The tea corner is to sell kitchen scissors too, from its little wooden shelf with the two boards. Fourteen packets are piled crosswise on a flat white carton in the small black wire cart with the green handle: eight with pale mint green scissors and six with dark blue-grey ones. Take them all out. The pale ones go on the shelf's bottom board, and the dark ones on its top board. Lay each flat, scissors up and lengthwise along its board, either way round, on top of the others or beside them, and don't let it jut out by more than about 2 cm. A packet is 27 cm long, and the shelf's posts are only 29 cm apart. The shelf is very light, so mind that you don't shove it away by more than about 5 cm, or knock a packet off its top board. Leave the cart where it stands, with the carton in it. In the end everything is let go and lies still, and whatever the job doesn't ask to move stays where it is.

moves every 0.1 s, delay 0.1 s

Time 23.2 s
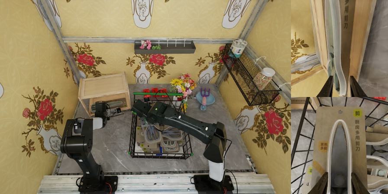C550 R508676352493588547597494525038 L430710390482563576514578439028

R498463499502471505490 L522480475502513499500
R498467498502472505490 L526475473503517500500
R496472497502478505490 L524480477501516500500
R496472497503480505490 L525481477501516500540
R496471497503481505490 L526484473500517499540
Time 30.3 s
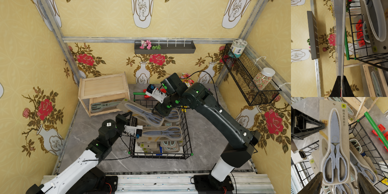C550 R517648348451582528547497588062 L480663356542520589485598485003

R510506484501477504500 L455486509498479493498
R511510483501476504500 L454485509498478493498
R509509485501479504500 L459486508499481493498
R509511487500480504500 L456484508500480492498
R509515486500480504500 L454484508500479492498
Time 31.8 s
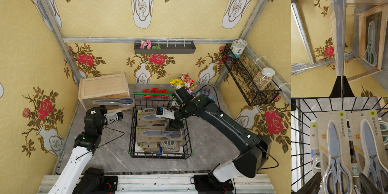C550 R531672340452588505507498600062 L442659364490531594496595468003

R500500492498494506500 L481487504505490493498
R500500491498494506500 L483487504505490493498
R500500491498494505500 L482487504505490493498
R499498492498495505500 L483487503505490493498
R499498492498495506500 L482487503505490493498
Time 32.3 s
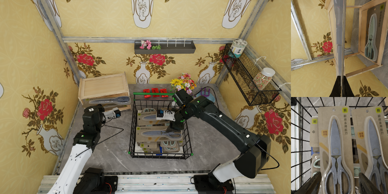C550 R532674340452588504504498600062 L439659365484533593498594466003

R499498492497496505500 L484487503506491493498
R500497492497496505500 L484487503506491493498
R499495493497496506500 L485487503506491494498
R499494493497496506500 L486487502506492494498
R498495492497496506500 L488487502506493494498
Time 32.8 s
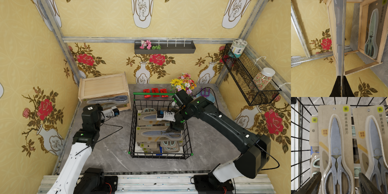C550 R532675340453588503503498600062 L436658366481534592499594465003

R498495492497497506500 L489487501506493494498
R498495492497497505500 L491487501507494494498
R498495494498498504500 L491487501507494494498
R498497496498498502500 L491488501507494494498
R499499497 L492488502506495494498
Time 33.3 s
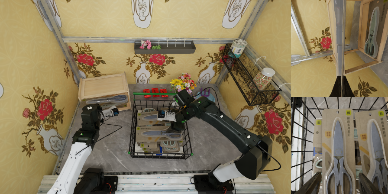C550 R531674338448585500500500600062 L434658365479534592502594466003

L495488502506496495498
L498489502505498497498
L500492501504499499498
L501496501
hold
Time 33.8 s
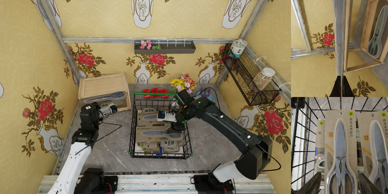C550 R532674337448586499500501600062 L433655366477530593507595471003

R500499502
R500499502
R500500502
R500501502
R500501502 L500502499
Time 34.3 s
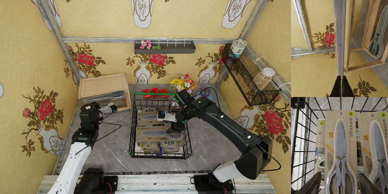C550 R532673337448585499500501600062 L433655366476529593507596472003

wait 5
L501502500
L501503500
L500503500
R494503505503501501500 L502498507501501500498
R489505510504502503500 L504494514503502500498
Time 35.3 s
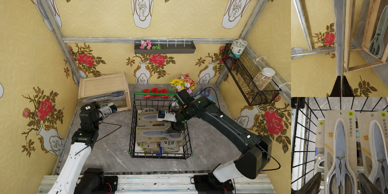C550 R531673338448585500500500600062 L433655366477529593506596472003

R480517510504501503500 L501495528503502500498
R474530506502500502500 L498495539502502500498
R478529502 L499492533503502500498
R481529499 L495489534504501499498
R483528499501500500500 L493489536505501499498
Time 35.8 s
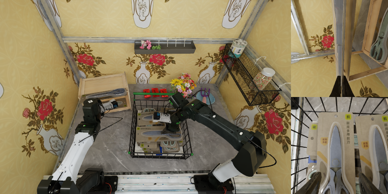C550 R525681340447585501500498600062 L433658376478531592505595469003

R486524497 L493489533504501499498
R488524498 L492494535503501500498
R491524499 L493495538
R494520498 L494494533503501500498
R496521495498500499500 L493495534504500500498
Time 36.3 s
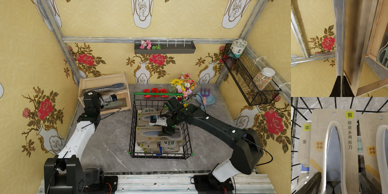C550 R522689340447585501499498600062 L429659390477531592506595470003

R497520493497499498500 L492495533504500500498
R498517493 L493502527502500499498
R498515492 L495512518499500499498
R499515492498499498460 L499517505494501498526
R499515492498499498460 L500520500489501497526
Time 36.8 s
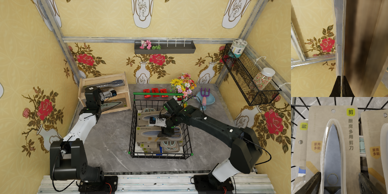C550 R521691339446584500499499600040 L428662397477532592506595469018

R500515494498500498460 L500521497483501496517
R502515496499500497463 L500523495476500494500
R502515495498500497463 L500524495472500493500
R503515494498500496463 L500526493469500493500
R507510490496500495490 L499525495471500493500
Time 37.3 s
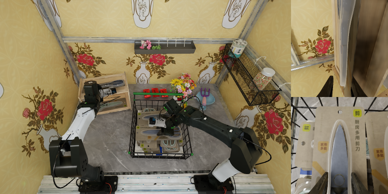C550 R521691339446584500498499600038 L428659399479548585509588453027

R510505486494500493490 L499523496474500493500
R509490488495500493490 L499521497479500494500
R508475490495501494490 L500519497484500496500
R506472491496501496490 L500520496488500496500
R500469498499504499490 L501520489490499497500
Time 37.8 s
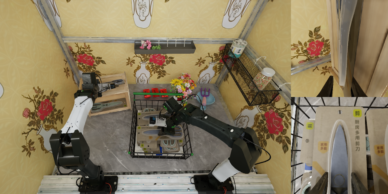C550 R522686338450587498499502600038 L427657400481558579512581443027

R497470503500508501490 L502520482491499497500
R496469508500515500490 L506518473492500498500
R495469511500520500490 L509516463493501498500
R494469513499524500490 L514509464497504499500
R493470514499526500490 L518504470501507500500
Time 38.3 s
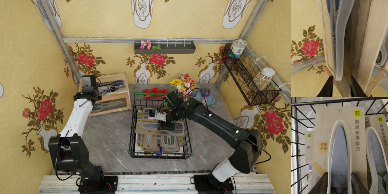C550 R521675343451587509519501598038 L429658392482559579512581442027

R491470515499527500490 L522507476502510500500
R490470515500526500490 L524512479502512500500
R490472514500524501490 L525512480502513500540
R491474513501522501490 L526510481503513501540
R492477511501520501490 L527508481504514501521
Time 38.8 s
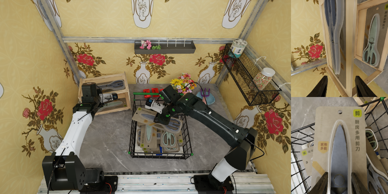C550 R516666349456587522545500589038 L437658383492552585505585448066

R492478510501518501490 L527508481504514501500
R492480509501516501490 L526509481504514500500
R493480508501515501490 L526509481504513500500
R494482506501513501490 L526509482504513500500
R495483505501511501490 L527510482503513500500
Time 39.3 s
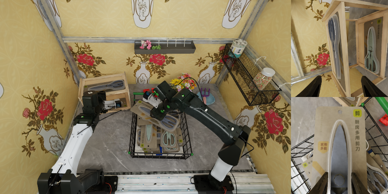C550 R513661353461587529560500580038 L446657376505542590497591458067

R495484504502509502490 L526510482503513500500
R493484504502506503490 L526511482503513499500
R494487502502504503490 L526511482503513499500
R495488501502502502490 L526511482503513499500
R497490499502501502490 L526511482503512499500
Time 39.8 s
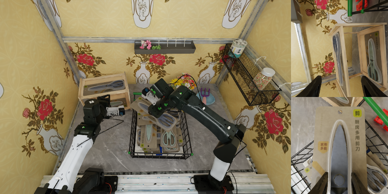C550 R511659354463587531565500576038 L455656369518533593493594468067

R497490499503501502490 L526512483503512499500
R497491499503501502490 L526512483503512499500
R497490499503501502490 L526512484503512499500
R498491500503501503490 L526511484503511499500
R499491501502501503490 L526511484503511499500
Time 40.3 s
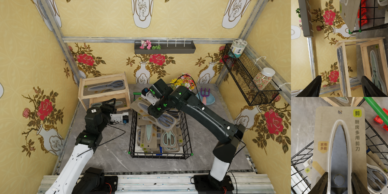C550 R511659353463587532565500576038 L465656363532523592492597478067

R499491501502500502490 L525511484503511499500
R499492501502500502490 L525511485503510499500
R500493501 L525511485503510498500
R500496500 L525511485502510498500
R501497500 L523511486502509498500
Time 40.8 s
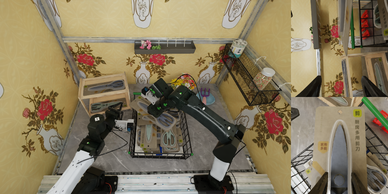C550 R510658354462587533565500576038 L475656357545514588492599489067

R501497499 L523510486502509497500
R501497499 L524511486502509497500
L523511486502509497500
L523510486502509497500
R500502500 L522509487502508496500
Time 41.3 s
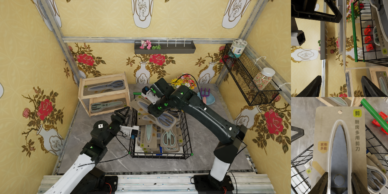C550 R511656354461586534565500576038 L484655351556506583495600497067

R500503500 L522509487502508496500
R499503500 L522511487502508496500
R500503500 L520512495500505498500
R500503500 L518513503498503499500
R500503500 L515513511496501501500
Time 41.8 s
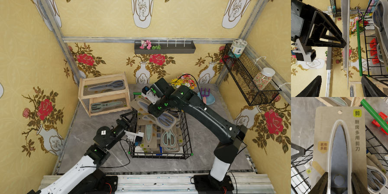C550 R511656354461586534565500576038 L493654346566496575500600505067

R500503500 L512514514495500502500
R500503500 L508509510496499501500
R500502500 L508501509
L508498509
L507501510497499500500
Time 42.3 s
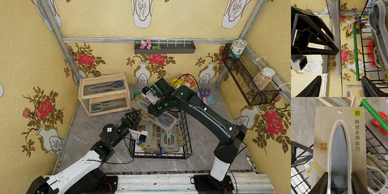C550 R511657354461586534565500576038 L497657350566499575498600502067

L507503509496500501500
L507504508496500501500
L507505508496500501500
L506507507496500501500
L506507506496500501500
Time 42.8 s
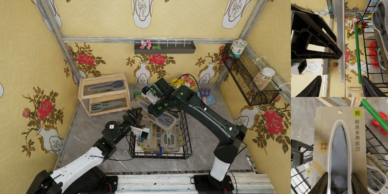C550 R511657354461586534565500576038 L498657352566500575498600502067

L505506505496500501460
L504506504496500501460
L503506503496500501460
L503507503496500501472
L503507502496500501482
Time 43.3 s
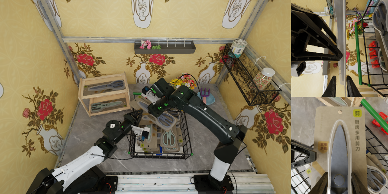C550 R511656354461585534565500576038 L499657353565501576499600500003

R500503499 L503504502
R500502499 L503504502
R500503499 L503504501
R500502498 L502504501
R499502498 L502504500
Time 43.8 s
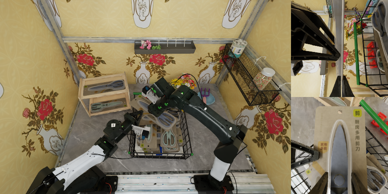C550 R511656354461586534566500575038 L499657354565501576500600499003

R499502498 L501504500
R499502498 L501503500
R499502498 L501503500
R499502498 L501504500
R499502498 L501503500
R499502498 L501503500
R499502499 L500503500
R499502499 L500503500
R498502498 L500503500
R499502498500499500517 L500503500
R500502498499499499517 L500503500
R503498495499499499515 L500504500
R509493496 L497498501499498497498
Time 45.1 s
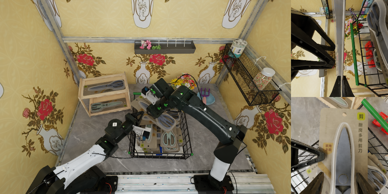C550 R510657352462586533564499577053 L500661354566508575492600497003

R512475498502500502500 L490494502500495496498
R512459498505499506500 L485497503498493497498
R509461500505499507500 L487496502499494497498
R508472500504494506500 L476495503498490498498
R508479500503488505500 L466496505497485499498
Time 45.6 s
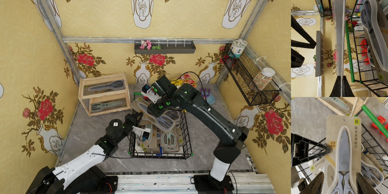C550 R511650351459585533562499578053 L498663354563512577489599494003

R513483505503482505500 L454493506497480500498
R518485510504479506500 L448490507498478500498
R517488510504483505500 L459491506498482499498
R518493508503481505509 L458490506498481499498
R519497508503478504509 L457488506498480498498
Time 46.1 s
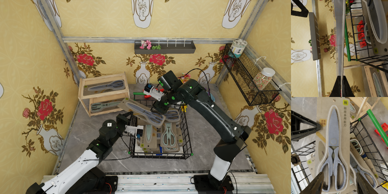C550 R515650354451584523542500591059 L482663356542519589485598486003

R517498506502481504505 L462487505499483497498
R520503510502481503500 L458483506500482496498
R519511510502479502500 L456482506499481496498
R516512507500482502500 L463483505500483495498
R519520512499483500500 L462481505500482494498
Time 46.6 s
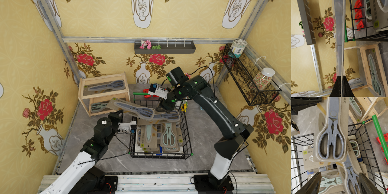C550 R521653358446583514522497598062 L467660358522523595484597480003

R520524513499483500500 L459481506500481493498
R516518510499487501500 L466483505501485493498
R517519509498488501500 L467483505502485492498
R515518507499488501500 L468485506501485492498
R516520507498488501500 L465485507501483491498
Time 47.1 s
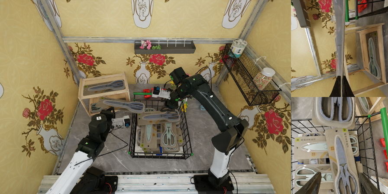C550 R525660362446584506507497600062 L456658360506527596488596474003

R518523508497490500500 L465483508502483491498
R516521506497491500500 L469485507502485491498
R515518504497492501500 L472487507502486492498
R513515502497494501500 L475487506503487492498
R513513502497495502500 L478487506503488492498
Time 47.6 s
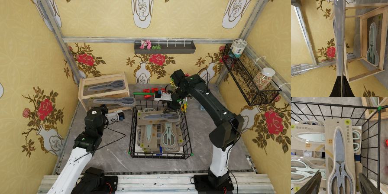C550 R529669365449586499494498600062 L444656363489531595495595469003

R511509501497497502500 L483487504504491493498
R510508502497498502500 L485487503505492493498
R509507502497499502500 L486487503505492493498
R509506502497499502500 L487487503505493493498
R509506502497500502500 L486486504506493493498
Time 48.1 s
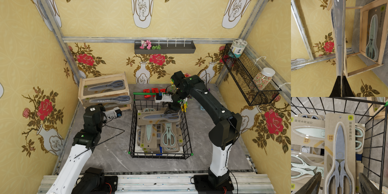C550 R530672366450587496489498599062 L440656364483533593497594466003

R509506502497500502500 L486487503506492493498
R509505502497500502500 L488487503506493493498
R508503503497501503500 L489486503506494493498
R508502503497501503500 L489486503506493493498
R508501502497502503500 L491486502506494494498
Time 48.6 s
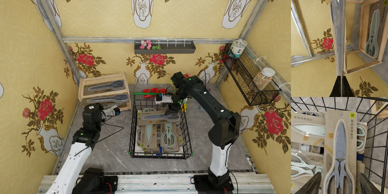C550 R531674366451587495488498599062 L437656365480534592500594466003

R507500502497502503500 L493487502506495494498
R507500501497502503500 L494488501507496494498
R506499501497502502500 L495488501507496494498
R503500499 L495488501507496494498
R500499498 L495488501507496494498
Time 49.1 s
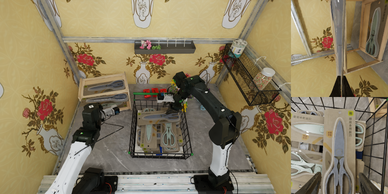C550 R533674367449586495490500599062 L437655365479534592501594465003

L495488501506497495498
L497488501506498496498
L499489501505499498498
L500491501504500499498
L501494500
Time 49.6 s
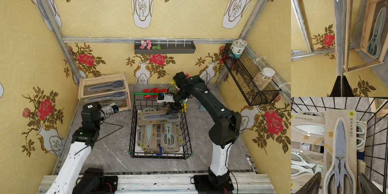C550 R533674366448585493490501599062 L436653365477530593506595470003

L501496500
R500498501 L500499500
L500500500
hold
hold
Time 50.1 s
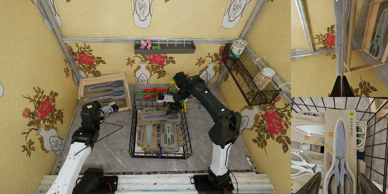C550 R532674367448585495490500599062 L435652366477529593507596472003

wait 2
R495503506503501501500 L500497507501501500498
R490506511505503502500 L500493514503502500498
R482518509504503502500 L497495528503502500498
R475529505503503501500 L495500539
R478523502503502501500 L496503532
R480521501503502501500 L496503533
R485522502503502500500 L496501535501502501498
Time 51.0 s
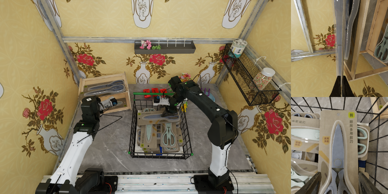C550 R526684367447584495491500600062 L432652378477529593507596472003

R489520501502502500500 L496499532
R490519500 L495503535
R492519501503501499500 L494505537
R495516501 L495504532
R496516499501501498500 L495505533
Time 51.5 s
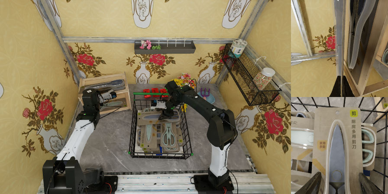C550 R523690366447584495491501600062 L429653390476528593507596473003

R498516497500500498500 L494504532501501501498
R499515497 L496511527499501500498
R500514496 L498522516496501500498
R500514496500501497460 L501530503490502499534
R501514496499501497460 L502533498486502498534
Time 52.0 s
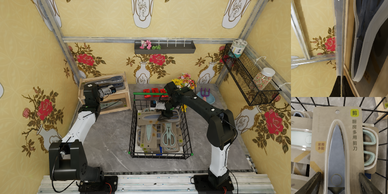C550 R522691366445584495491500600043 L427655398476529593507596472013

R502514496500501496460 L501531499482502497522
R503514498500501496463 L501529501480501496500
R503514497499501495463 L500526502482501496500
R504515496498501495463 L501526501485501497500
R505510492496501494490 L502530492486500498500
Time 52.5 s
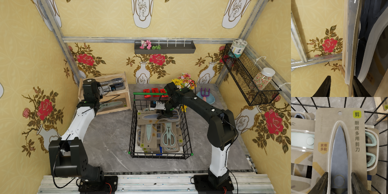C550 R522691366445583495491500600038 L427654400477536590509593465035

R506504488494501493490 L503532484487500498500
R505489488494501493490 L506530473489501498500
R503474489495501493490 L510527464491502499500
R504475490496500495490 L510525467491502499500
R499469499499503499490 L515521474494505500500
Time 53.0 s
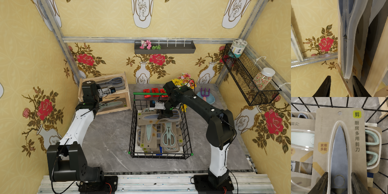C550 R523687364450586493492504600038 L428653393478537590509593464035

R495466508503506502490 L520524480495509500500
R492466508503512502490 L530530474495514501500
R491469504502517502490 L537525471498519502500
R494477499501515502490 L532519477499516502500
R494471496503517503490 L533517477500517502532
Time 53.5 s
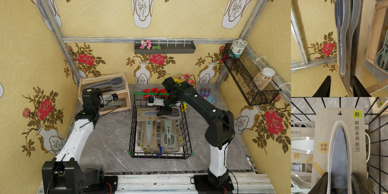C550 R521683365452588497504505600038 L436654384490533594505594467035

R494465494504519503490 L535520475500518501532
R494462495505517504490 L533525475498516501517
R492460495506518504490 L536523473499517501500
R493462495506520504490 L538521473501518501500
R495467496505518503490 L533525476499516502500
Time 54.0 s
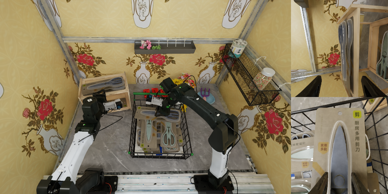C550 R519677362455589507524505597038 L448653376507524597499597476067

R494465495505518504490 L534524475500517502500
R494464496506519504490 L536522475501517501500
R495465497506517505490 L533524477500516501500
R494462497507516505490 L536523477500516501500
R495461498507516506490 L537522477501516501500
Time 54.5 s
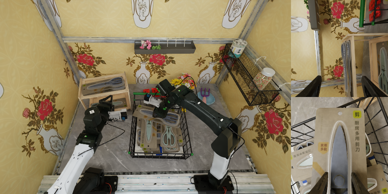C550 R516673358459590515542504591038 L459652367525514596497599486067

R495463499507514506490 L535525478499515501500
R495460498508513506490 L535525477500515501500
R495458498508513506490 L536524477500515501500
R496458498508511507490 L533525479499514501500
R496459498508511507490 L533525479499514501500
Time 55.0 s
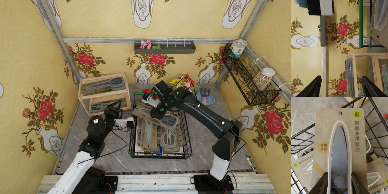C550 R514670356463590522554502584038 L474652357544505590497600495067

R497460497507511506490 L534524479500514501500
R496459497507511506490 L536526478499515501500
R496460497507511506490 L534526479499514501500
R496465498507509506490 L529524482499511501500
R496470499506506506490 L526524484499510501500
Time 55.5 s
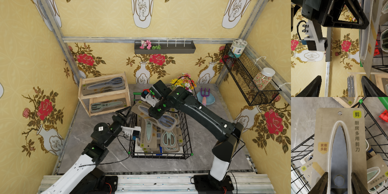C550 R511664353465589528562500578038 L487652349560498580500600503067

R497473501506504506490 L522524494497507502500
R498474503506503506490 L519526504495504503500
R498476504506502506490 L517527510494502505500
R498476504506502506490 L515525512493501505500
R498476503506501506490 L509518508495500504500
